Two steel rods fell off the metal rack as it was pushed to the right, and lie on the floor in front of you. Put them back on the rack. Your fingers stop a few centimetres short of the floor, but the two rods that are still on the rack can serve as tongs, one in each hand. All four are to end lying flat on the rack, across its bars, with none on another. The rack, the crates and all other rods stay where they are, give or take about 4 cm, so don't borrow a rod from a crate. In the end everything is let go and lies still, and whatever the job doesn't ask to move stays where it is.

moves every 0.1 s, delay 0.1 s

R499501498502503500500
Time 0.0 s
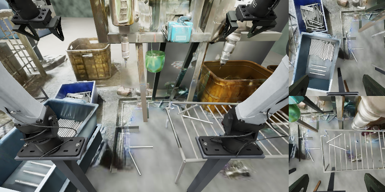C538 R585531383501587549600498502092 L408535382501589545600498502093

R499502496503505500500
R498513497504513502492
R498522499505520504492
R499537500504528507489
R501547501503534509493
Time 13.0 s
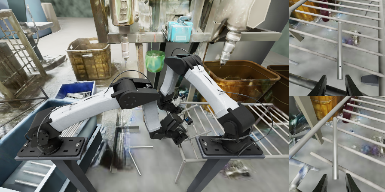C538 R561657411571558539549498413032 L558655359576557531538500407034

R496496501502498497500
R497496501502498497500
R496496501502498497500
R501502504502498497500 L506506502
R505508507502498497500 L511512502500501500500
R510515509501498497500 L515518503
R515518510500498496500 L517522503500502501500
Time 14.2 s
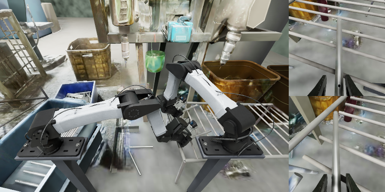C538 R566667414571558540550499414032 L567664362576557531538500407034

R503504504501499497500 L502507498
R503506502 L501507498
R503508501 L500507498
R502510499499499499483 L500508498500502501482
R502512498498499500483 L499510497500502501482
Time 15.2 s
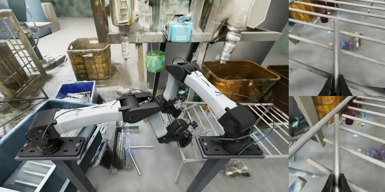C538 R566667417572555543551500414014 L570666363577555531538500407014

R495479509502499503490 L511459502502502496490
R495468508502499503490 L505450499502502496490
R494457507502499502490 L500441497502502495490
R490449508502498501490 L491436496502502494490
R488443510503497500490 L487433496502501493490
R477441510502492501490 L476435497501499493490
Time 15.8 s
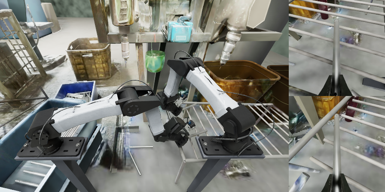C538 R565661416569561540551499414014 L561661360575559531538500407014

R469442508500489502490 L466439499500497493490
R455445505496483504490 L454448504498495495490
R447447504495479506490 L447456508496494497490
R443451502494477507490 L443462514493493498490
R443455500493476507490 L441465520492492498490
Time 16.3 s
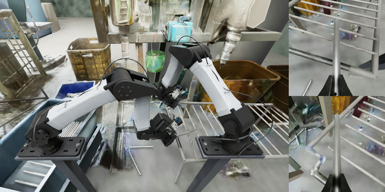C538 R551646416556570544564497423014 L539652355572563531541498409014

R443461497493475508490 L442468520490491498490
R443465494493475508490 L442472517488492498490
R444473491492475509490 L443480516486493498490
R443478490491475511490 L443486516484493498490
R447500484487475511490 L439502511479491500490
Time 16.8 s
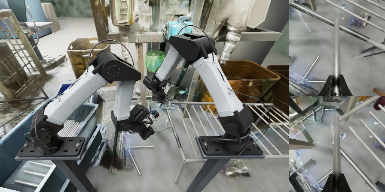C538 R530639411532583545584497446014 L509651361560574529554488417014

R450517480483476511490 L436515505475490502490
R452529480482477512490 L440521504472488501490
R453539480481477513490 L443526504471487499490
R462549476480479514490 L449533504472486497490
R467554477480480514490 L459534510475485494490
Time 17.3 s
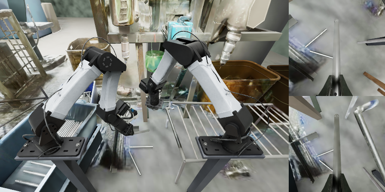C538 R516652402510596526595499469014 L479663365547587512574468440014

R476556478483483514490 L469534514479485494490
R483557478485484513490 L473534514482486495490
R495556479487486511490 L477536513485487497490
R503555481489487509490 L478538512487488499490
R510553481492487507490 L479540511490489503490
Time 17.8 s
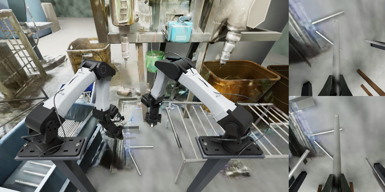C538 R513679388496600500599504485014 L463683369543590497586458472014

R513552481494486506490 L479540511491489506490
R516547482497486504490 L481538511494491509490
R519543484499486503490 L481536513496491512490
R517533488501487502490 L484529512498493512490
R514526492502487501490 L485523512499494511490
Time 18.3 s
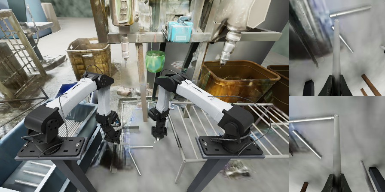C538 R524701377495599490600505498014 L455702373531595492594468486014

R507516498503490501490 L489514509500496509490
R502509503504491502490 L493508506500497506490
R498503508504494502490 L496502504500498503490
R497500509503496502490 L497499502
R497499508503497501490 L499497500
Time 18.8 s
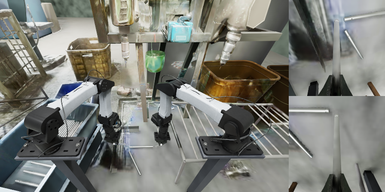C538 R528708374495599489600506506014 L451708376521598493597479491014

R497499507503498501490 L499497499
R498499506502498501490 L499497499
R498499506502498501490 L500497499
R498499506503498501490 L500497499
R497499506502498501490 L500497499
R497499506502498501490 L500497499
R498499505502498501490 L500497499
R498499505502498501490 L500497499
R498499505 L501497499
R498499505502498501490 L501497499
R498499505 L502497499
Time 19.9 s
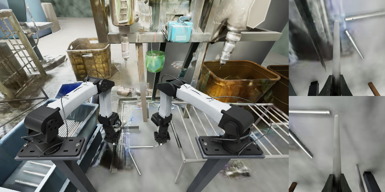C538 R528708374495599489600506507014 L451708376520598493597479491014

R498499505 L502497499
R499499504 L502497499
R499499503 L501497499
R499499502 L501497499
R499499502 L501497499
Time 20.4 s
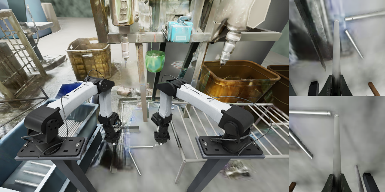C538 R527708375494599490599507509014 L451708376520598493597479491014

R499499502 L501497499
R499499502 L501497499
R499499502 L501497500
R499499502 L501497502
R499499502 L502497504
R499499502 L502497504
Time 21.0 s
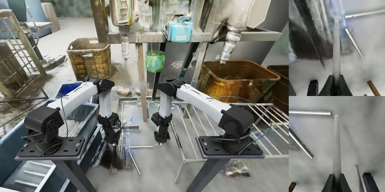C538 R527708375494599490599507509014 L451708374521597491597478491014

R499499502 L501498505
R499499502 L501498505
R499499502 L502498505
R499499501 L502498505
R499504501 L502505504
R500509500 L502512503
R499514500 L505519505502501499490
R500518498 L506526504
R501517495499499500490 L506525499501503500490
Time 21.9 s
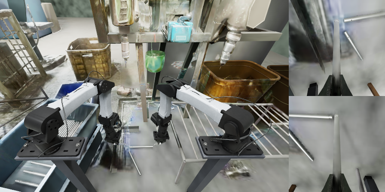C538 R526711377493599492599508509014 L452711378522597494597477490014

R500513495 L507521497501503500490
R499509494 L510515497501504500490
R497506495500499500490 L510512498502504500490
R498504495 L507509498501503500490
R499504494 L503508496
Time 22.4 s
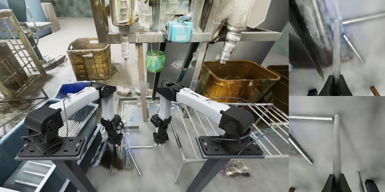C538 R526713378493599493599508509014 L455715378522597494596477487014

R501504493 L501508496
R500504493 L501508496
R500504493 L501508496
R501504493 L501508496
R501504493 L501508496
R500504493 L500506496
R500503493 L500503497
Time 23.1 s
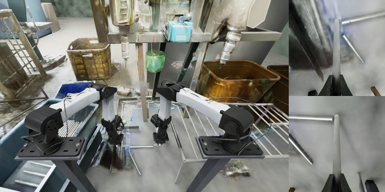C538 R526713378492599493599508509014 L455717377522597494596477486014

R501503493
R501503494 L501500502
R500503493
R500503493 L501500502
R500504493 L501500502
R501503494 L501500502
R501503494
R500503493
R500503493
R500503493
R500503493
R501504493 L500502499
R502504493 L500504497
R501504492 L500504496
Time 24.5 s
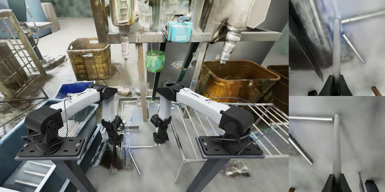C538 R526713378492599493599508509014 L456717377522597494596477486014

R501505490498498499490 L499504496
R501505490 L499503498
R502505490
R501504491
R500503493
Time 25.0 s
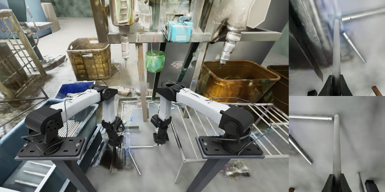C538 R526714377493599493599508509014 L456718375522597493596477486014

R500503493
R500503493
R500503493
R500503493
R500503493
R501503493
R500503493
R500502494
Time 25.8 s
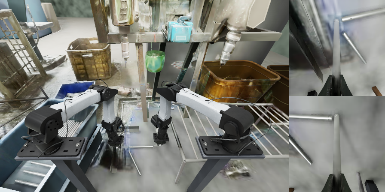C538 R526714377493599493599508509014 L456718375522597493596477486014

R499501495
R499501496
R499501496
R499501496
R499501496
R499501495
R499501495
R499501495
R499501495
R499501495
R499501496
R500501498
hold
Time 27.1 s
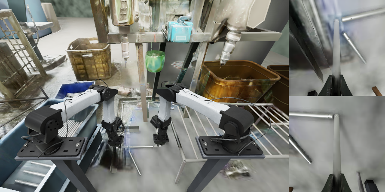C538 R526715376493599492599508511014 L456719375522597493596477486014

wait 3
R494499500 L505499501500501499490
R489499501500500502490 L510499501500501498490
R479497502500498506490 L520496503500503494490
R472494502499497509490 L527494505500504491490
R460486505499495515490 L537485510500507485490
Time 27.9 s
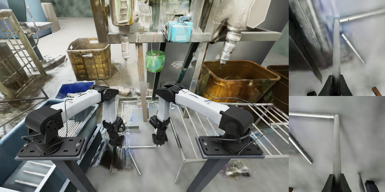C538 R524715376493600493599508512014 L457719376522597494596478485014

R444478510499492521490 L550477515501510479490
R441470515500493522490 L551470522504511477490
R438462520501495522490 L552463529506512477490
R435455518501495522490 L547456528506513476490
R433449517502496522490 L542450526505513476490
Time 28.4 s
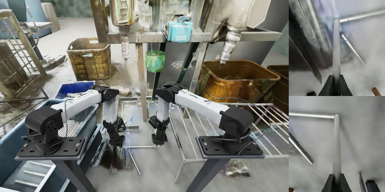C538 R524714375494600493599507511014 L457718376522597494596478485014

R428439517502496523490 L537441525506514476490
R424431517503497524490 L532435523506514475490
R421423515504496525490 L529430520506514475490
R418419513503496526490 L527428517506514474490
R420416510503494527490 L528426513505514473490
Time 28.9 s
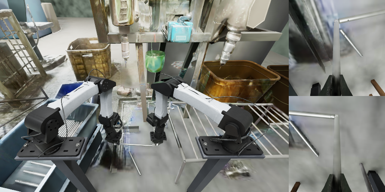C538 R520702372494600493600506507014 L453705375523597494595476481014

R421415507502493529490 L530424510505514473490
R427414504501492529490 L534423508504513473490
R431414503501491529490 L536423505504512473490
R438414503501488529490 L540423504503512472490
R443414504501486528490 L542423502503512472490
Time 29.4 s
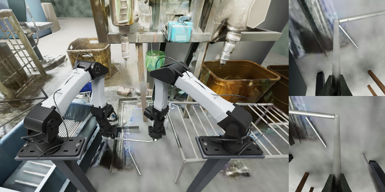C538 R516682368491599493599509506014 L448685373524597494594475478014

R448415507502485529490 L548424499502510472490
R453415510503485529490 L552424496500508473490
R456416511504485530490 L555424494499508473490
R460416512505485530490 L557425491499508473490
R464418513506485530490 L560426489499508473490
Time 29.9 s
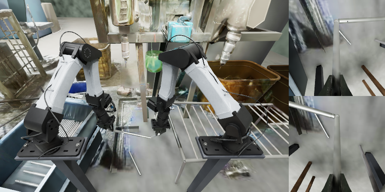C538 R519662364488599491599513510014 L450664374526597496594474479014

R466419512506485531490 L562427486498509473490
R471421513506485531490 L566427487498509474490
R474422514506484531490 L570427489498510474490
R477424515507484531490 L575427493499510474490
R479427516509484531490 L578427496500510475490
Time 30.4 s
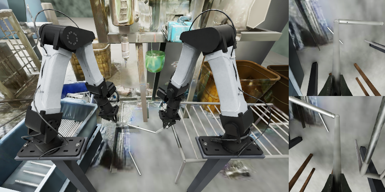C538 R529643363484598489598517512014 L458644373527596498594473480014

R483431516509484531490 L581429497500509476490
R487434517510483531490 L584429499501509477490
R490438518510483531490 L587431500502509477490
R493442519511483532490 L589432500503509478490
R495446524513483531490 L590444496500509479490
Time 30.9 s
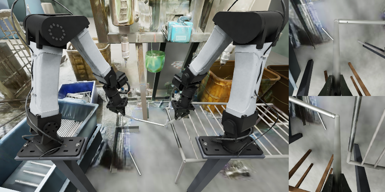C538 R543627365482598490597519516014 L472629373525597500595476482014

R498448529515483531490 L591454492497509480490
R503456528515484528490 L594456492496510479490
R508462529515485526490 L595459491496510479490
R514470530515486522490 L595462489495511479490
R520477529514486519490 L595463487495511480490
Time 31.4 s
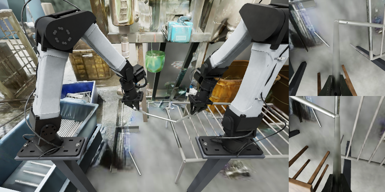C538 R563620367481597488596521517014 L492621375525597503596476483014

R521482529513487518490 L595465487495511480490
R522487526512488518490 L594467486495511481490
R520491524511489519490 L593470486495511481490
R518493520510489520490 L591472487496511482490
R517496520509490520490 L590473488496511482490
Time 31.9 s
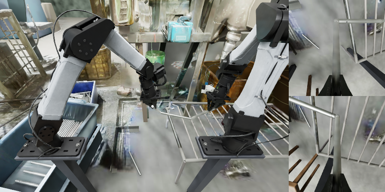C538 R587619372485598489596517520014 L515620376527596502595473483014

R516499520509491520490 L589473488496510482490
R512502520509493520490 L586475488497510483490
R509504518509494520490 L582476487497511483490
R502508518510495520490 L573479486497511483490
R496511519511495519490 L566481485498511484490
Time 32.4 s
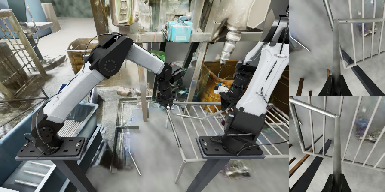C538 R608623375485598487596517521014 L535624378528596500595472484014

R483514516511495519490 L558482485499511483490
R476515515510496519490 L555482487500512481490
R469513511509497520490 L548482486500512482490
R466512509509497520490 L544481486499512483490
R464508509509497520490 L542475485499512483490
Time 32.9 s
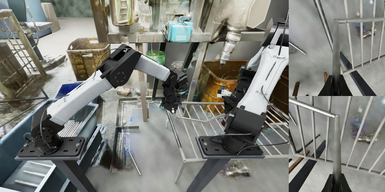C538 R614631377485598488596517522014 L541633379528596500595472485014

R464506509509497520490 L543471485500512482490
R473504507507499516490 L530475487499509487490
R482503507506500511490 L516483488498507492490
R494500506505502507490 L506480494499505495490
R506498506504503502490 L496477501500502497490
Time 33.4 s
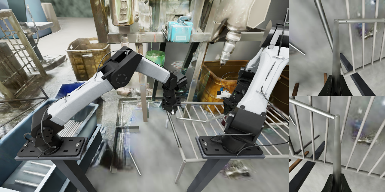C538 R614632377485598489596518523014 L542634379530596500594471485014

R516486510506503498490 L485475504501500500490
R525474515508503495490 L481470508502500500490
R523464512507503496490 L491450511504500496490
R518455510506502497490 L499434516506501494490
R512452509507501498490 L506425518506501492490
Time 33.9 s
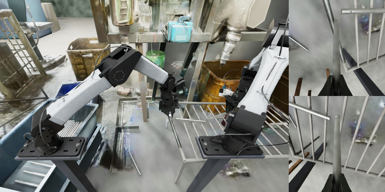C538 R617628379484598490596518521014 L537634375526596496595474485014

R509454510507501498490 L510424517507501491490
R507463508506501498490 L511436517506501491490
R506471507506501498490 L510445516506501492490
R502487503504501500490 L504468512504501495490
R498499497501501502490 L499486509502500498490
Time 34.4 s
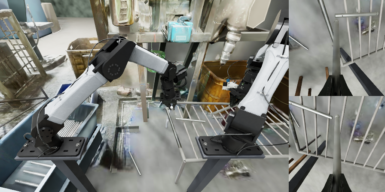C538 R618618379484598490596517521014 L538621376528596497595472484014

R497508500501502503490 L499502504500501499490
R495516503502502503490 L498516499498501500490
R494515502501502503490 L498515499
R493509500501502503490 L495514498
R493503497501502503490 L495508498
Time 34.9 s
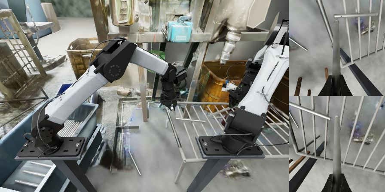C538 R618621380485598491596517521014 L539624376528596496594471483014

R493502498501502503490 L496502499
R493502498501502503490 L496501500
R493502498501502503490 L496502500
R493502497501502503490 L496502500
R493502498501502503490 L496502500
R493502497501502503490 L496502500
R493502498501502503490 L496502500
R493502498501502503490 L496501500
R493502498501502503490 L497501501
R493502498501502503490 L498499502
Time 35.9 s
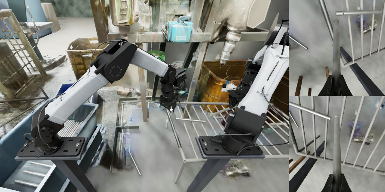C538 R618622380485598490596517521014 L538625376528596495595472483014

R493502498501502503490 L498499502
R494501498501502503490 L498499502
R497500500 L498499502
L499498503
L499498503
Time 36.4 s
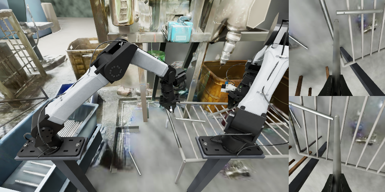C538 R617622379482598491596520520014 L538626375527596495595472483014

L499498503
L499498503
R496492501504499500490 L499484505504499498490
R491486502507497501490 L499470507507499497490
R472487497509493506490 L488477503510498503490
R458488496511490510490 L483479503514497506490
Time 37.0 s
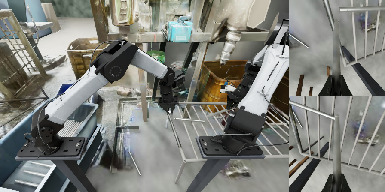C538 R614622378479598492595522521014 L535628374525597494595474483014

R438495495511488516490 L476491502518498510490
R425500495510487519490 L471505498519500513490
R418508492505490520490 L464530492515503517490
R415512490500494521490 L458549491512505520490
R417515489495499518490 L460552497510507517490
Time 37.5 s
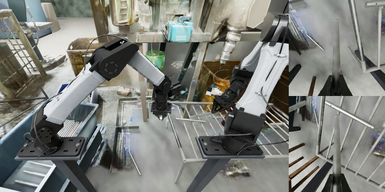C538 R588625372462592494586538535014 L522637371509599507598493480014

R419517488490503516490 L457559498508509516490
R422523483485507512490 L454561498504510514490
R425526479482509508490 L457559501501511511490
R431527477480512504490 L461556504498511508490
R437528476478514501490 L459554507496510505490
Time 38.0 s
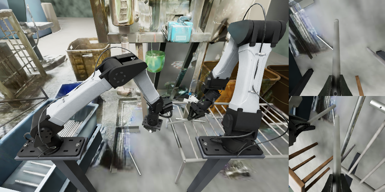C538 R557636368452586484579551534014 L508661367497599510595506468014

R444529476478516498490 L459550508494508502490
R449531476479517495490 L461548505492508500490
R453532476481518493490 L464544502491508498490
R455532477482519492490 L466542500490508497490
R457533479484520491490 L467538498489508495490
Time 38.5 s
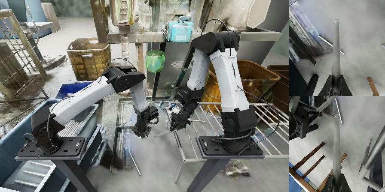C538 R535650359455585474585550514014 L494682371499600502592501461014

R457534483485520491490 L469536498490507493490
R457536486488521491490 L472533499491507492490
R458537487489521490490 L473530497491507492490
R459539485489522489490 L475527497491506491490
R461541485490523489490 L479525500493506490490
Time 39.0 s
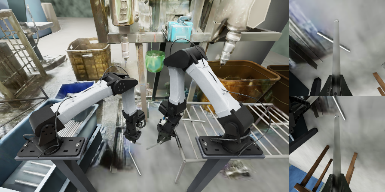C538 R518665350459586470591541492014 L481696371508599490589489456014

R461543486492524489490 L483521504494506490490
R461544486492525488490 L487518507496506490490
R460547486493527488490 L488515508497506491490
R459548487494528489490 L487515507497506493490
R460547489494528489490 L487512506497507497490
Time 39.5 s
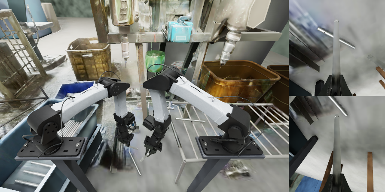C538 R501684341462588471590528467014 L471705371516597482586477454014

R463546490494527489490 L488510506497507500490
R467539495496525490490 L490506504497507502490
R473533496497522490490 L491505505498507503490
R482524500499517492490 L493503505499505504490
R488517502500513494490 L494502506500504504490
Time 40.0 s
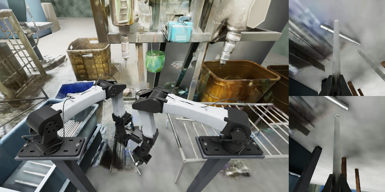C538 R487700335465590474581515443014 L467708372514596476583476449014

R494510505501509496490 L496502505501502503490
R497507505502505497490 L497502504
R499505505503503498490 L497502503
R499505505503501498490 L498501502
R499505504503501498490 L498501502
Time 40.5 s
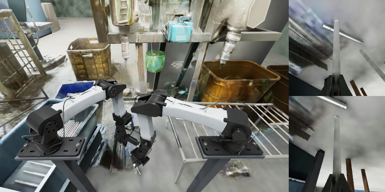C538 R485702335465590475576511436014 L466708372511597477582478447014

R499504504503501499490 L498501502
R499504504503501499490 L498501502
R499504504503500499490 L498501502
R499504504503500499490 L498501502
R499504504504500499490 L499501502
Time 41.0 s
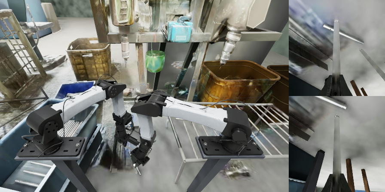C538 R485702335466591475575511435014 L466709373510597477582478447014

R499504504504500499490
R499504504503500499490
R499504504503500499490
R499504504503500499490
R498509503503500499490 L499506498
